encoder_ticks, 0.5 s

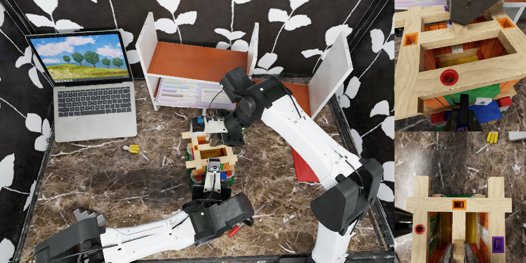R joints 30 115 114 -75 -27 -64, 335 -21 197, -5 49 -87, 99 12 1, 12. L joints -70 99 59 -17 -51 -47, 256 -11 127, 85 -6 -52, -9 -100 -4, 13. Camera 22 40 818, 49 -2 -87, -3 -100 1
2393,3360,3341,1195,1743,1322,12,1248,3175,2714,1859,1464,1510,13

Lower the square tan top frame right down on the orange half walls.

2393,3360,3341,1195,1743,1322,0,1247,3167,2716,1884,1448,1514,12
